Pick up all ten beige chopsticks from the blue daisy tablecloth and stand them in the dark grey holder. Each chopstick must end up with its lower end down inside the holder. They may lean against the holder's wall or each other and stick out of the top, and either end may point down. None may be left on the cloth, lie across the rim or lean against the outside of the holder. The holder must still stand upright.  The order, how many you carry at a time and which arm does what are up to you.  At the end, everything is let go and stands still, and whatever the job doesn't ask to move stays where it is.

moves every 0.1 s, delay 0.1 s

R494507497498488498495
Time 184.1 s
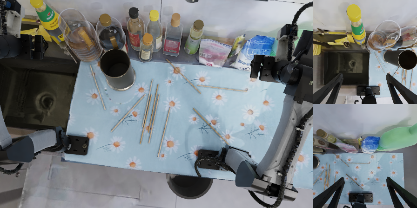C579 R585685309503589545599502490093 L408682332509587548600494493093

R487514495495477497495
R480527493492465495490
R476534492490458493490
R472545495489452491490
R470550499490449489490
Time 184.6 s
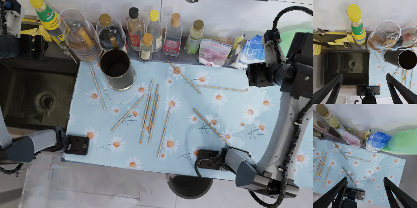C579 R582693307496593536598497520080 L408682332509587548600494493093

R469559507491447486490
R469564513493446484490
R469568519495447482490
R470569523498449481490
R471567524500453481490
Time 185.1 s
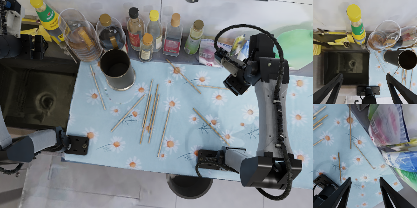C579 R570718310493598517563491577061 L408682332509587548600494493093

R473565524502457483490
R478556514500466487490
R481549504497474490490
R490529500497484494490
R496514499498491497490
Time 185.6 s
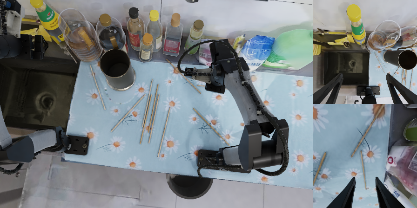C579 R559741317503599511519488598043 L408682332509587548600494493093

R501504499499496498490
R501503497498498499490
R501504495497498499490
R501503494497499499492
R501503494497499499495
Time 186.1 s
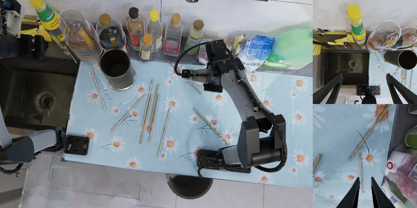C579 R558743318504599514514486598025 L408682332509587548600494493093

R501503494497500499500
R502503494497500499500
R501503495
R501502496
R500501498
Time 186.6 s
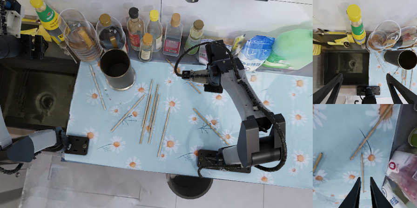C579 R559743317505599511513488598022 L408682332509587548600494493093

hold
hold
hold
R499510501
R498521501
R497526502
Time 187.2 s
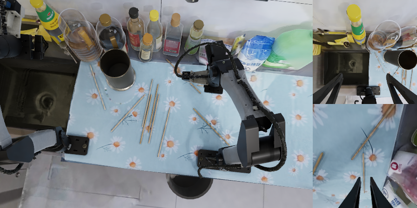C579 R559745316505599510513490599022 L408682332509587548600494493093

R496524505
R495514509504500501500
R496508510505500501500
R496504510505500501500
R497502508504500501500
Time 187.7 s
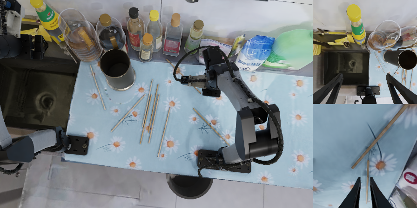C579 R559753315505600508513491599022 L408682332509587548600494493093

R497501506503500501500
R497500505
R498500504
R498500504
R498500503
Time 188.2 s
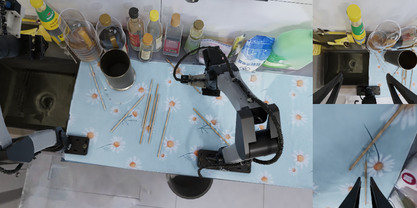C579 R559754316505599510513489599022 L408682332509587548600494493093

R498500502
hold
hold
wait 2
L503502498500504501495
R499500499 L505504496499507501495
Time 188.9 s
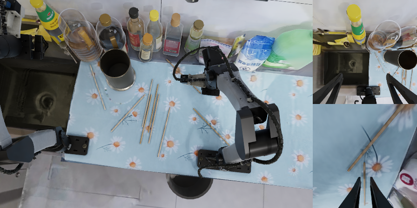C579 R558754317505599511512488599022 L408682332509587548600494493092

R499502499 L509506492498512502490
R499504499 L512507490498516502490
R499505499 L516509486497520502490
R499505500 L519510482497522502490
R499505501 L521512479496525502490
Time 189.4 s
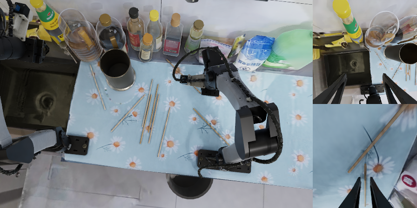C579 R558755317505599511512489599022 L411685330512589544598497479075

R500504501 L522513476496527501490
R500505500 L523514475495528502490
R500507499 L524515474495530502490
R500507499 L526516473494532502490
R500507499 L526517472494533502490
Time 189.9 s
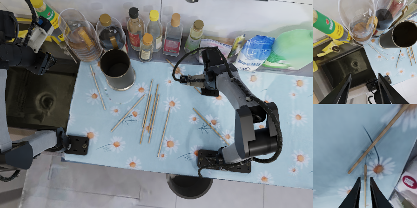C579 R558755317505599511512489599022 L419691325520592534586500449056

R500508499500501500495 L526517471494533503490
R500508499500501500495 L526518471495534503490
R500508500500501500490 L526518470495534504490
R500508501500500500491 L526518470495535505490
R500508502501500500493 L526519470496535505490
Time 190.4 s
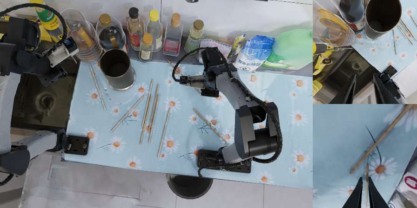C579 R558755316505599509512490599013 L430699317526595518557500418037

R501508504502501500495 L524519470496535506494
R501501505502501500495 L523520471497535507500
R501494506503501500495 L523519474499535508500
R501480507 L523520475500535508500
R501467507 L523520476501534508500
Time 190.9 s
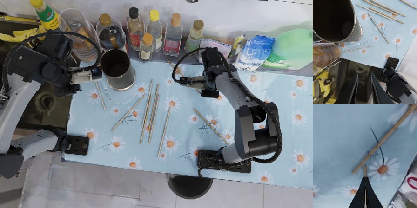C579 R558755315504600509512491599003 L443708306522597502513499401029

R498444490495503502500 L524520477502535508500
R495425476489506504505 L524521477502535508500
R483412476489509508500 L525523478502535508500
R473410477489510512500 L525524479503534508500
R460414484491512516500 L525523479503534508500
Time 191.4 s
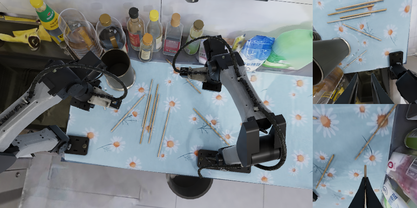C579 R554735316500600506518494598003 L456716295513599496465501406029

R453416489492513519500 L525522479504534507500
R447421495494514522500 L525522479505534507500
R443427499495515523500 L525523479505534506500
R439431503498516525500 L524523480505534506500
R436431507501516526500 L524523481506533506500
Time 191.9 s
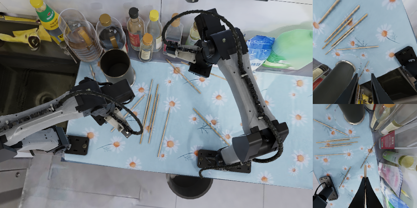C579 R534704320476597510531498595003 L469725284505600499426503433029

R433431512505516528500 L524522482506532505500
R431431516508517528500 L523522482506532505500
R428433520511517529500 L522521483506530504500
R426432525514516530500 L520521483506530504500
R425433527517516530500 L519520484506528504500
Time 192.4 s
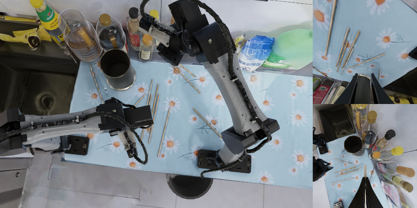C579 R505683325450583525546501589003 L481733274502600505405503469029

R426433530519516530500 L518519485506527504500
R430439528521515530500 L515518487505524504500
R434442528522514530500 L514516487505522503500
R444454524521513527500 L512513489504519503500
R450465522519511525500 L510513490504517503500
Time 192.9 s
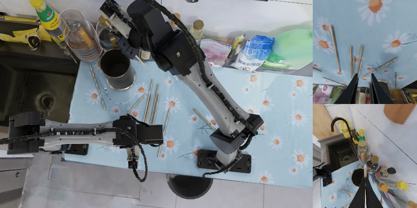C579 R474669331433559545556501583003 L489740267503599511400503501029

R463490514513508517500 L505511492503513504500
R473506507509506511500 L502509493502510504500
R486498506507504508500 L498506496501506504500
R495482506507504508500 L497504499501504504500
R500466507509504510500 L495502500500502504500
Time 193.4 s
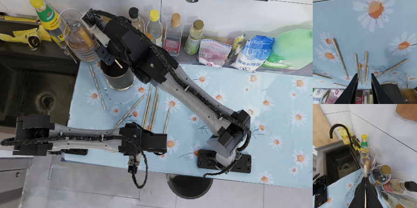C579 R460679332430551550559501581003 L492743263504599513401502515029

R502467506508503509500 L495502500500502504500
R503471504507503507500 L494502500500501504500
R504473503506502506500 L494502500500501504500
R504475502505502505500 L495502500500501503500
R504478500504501504500 L495501500500500503500
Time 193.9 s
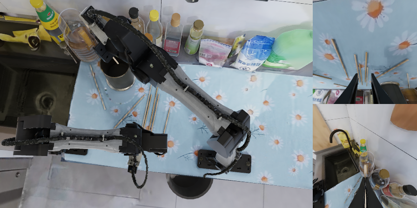C579 R459676334429546554561501579003 L491743263504599514401501516029

R504480499503501504500 L496500500
R503483499502500503500 L497500500
R502489499
R500495500
L501498500
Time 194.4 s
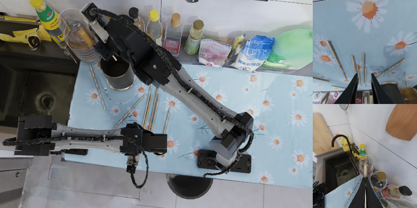C579 R460671334428541556561500579003 L490744263501599514401498516029

R499503500 L501499500
R499504500
R499504500
R499505500
R500505500
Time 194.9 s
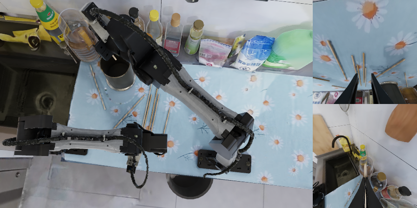C579 R460670334428540556561500579003 L490744263501599514401499516029

R500506500
R500506500
R499505500
R499505500
R499504500
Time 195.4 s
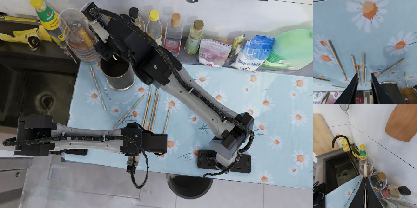C579 R460670334428541556561500579003 L490744263501599514401499516029

R499504500
R499503501
R497503502504500504500 L502510500
R496503503509500510500 L503521501
R500521501510500511500 L502528501
R504528498512500513500 L499532501
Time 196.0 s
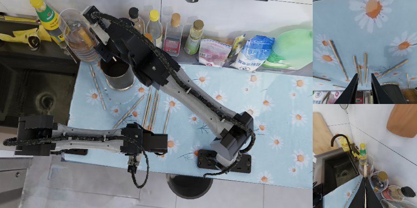C579 R459677334428540556561500579003 L491746263502599514401500516029

R507531495512500514500 L499526501
R508532493512500514500 L501519501
R507529494510500511500 L501515501
R507527494508500509500 L499514501
R505515496506500508500 L497515501
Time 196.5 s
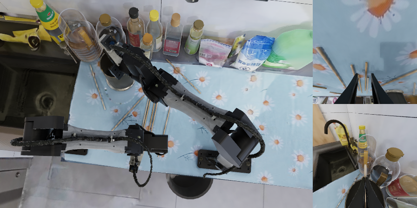C579 R463704331426536557561500579003 L492752263503599514401500516029

R504513497505500505500 L496516501
R503506499503500504515 L495514501500500502495
R502505499501500502515 L495512501500501502495
R503505498500500499510 L495509501500501502490
R504506498498501498500 L495509501500500502490
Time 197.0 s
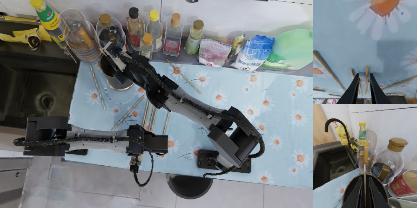C579 R464709330425532558561500579017 L492755263503599514401501516022

R508497494496500496500 L495509501500500502490
R512488491495500494500 L494509501500500502492
R520472485493500492506 L494501501500500502494
R525456482494499492507 L494493500500500502495
R532458477493499490500 L496479500
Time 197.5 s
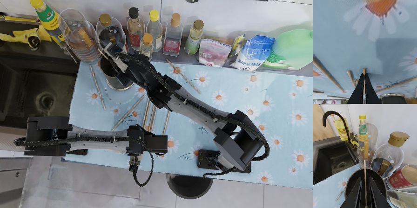C579 R468707327427541555561501579021 L491755263502599514401499516004

R538473474490499487500 L498466500
R545498471487498482500 L489443492494486504500
R549514468485498479500 L480424483489471507500
R554525466484498477500 L486415479482457504505
R556527464484498476500 L491416479477448501500
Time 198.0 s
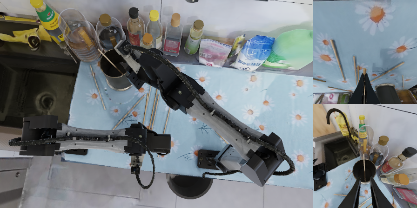C579 R482696318434557549561502579023 L492741262498600509400498504003

R557530465484498476500 L497421488475442497500
R559533465483498476500 L501424495474440494500
R560538466483499476500 L501425506475441489500
R561542465482499475500 L501424515477442485500
R561548465481500474500 L498424529479443482500
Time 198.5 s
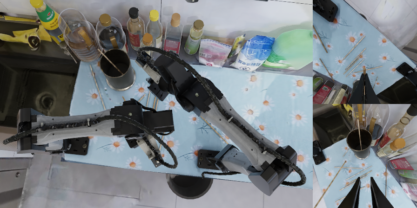C579 R503706307453580536562501578023 L497713265512598486420501440003

R562553465480501473500 L498423539482445479500
R561554467480502473500 L495426550485446478500
R561552469480502474500 L493427556487448476500
R558550471481503475500 L490430561490451475500
R556550473481503476500 L489431563493455475500
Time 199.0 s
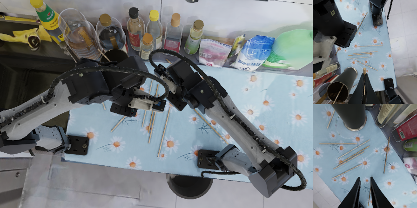C579 R524721298478596517566502575023 L494687289545589492480502402003

R552549474481503477500 L491432567496461474500
R549546476481503478500 L493433571500465473500
R544539477482502481500 L496445575503472473500
R540535478483502483500 L499456579505477473500
R534528479485501486500 L497479568505483479500
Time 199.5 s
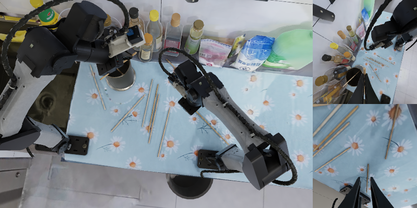C579 R539736292501600498572501569023 L486667320564574521532499405003

R529524479486501488500 L494493557504487483500
R521515482489499491500 L499495533504494488500
R516509484492499493500 L503487516505498490500
R512505486493498494500 L507476505507501490500
R511505486494498495500 L507477502506501491500
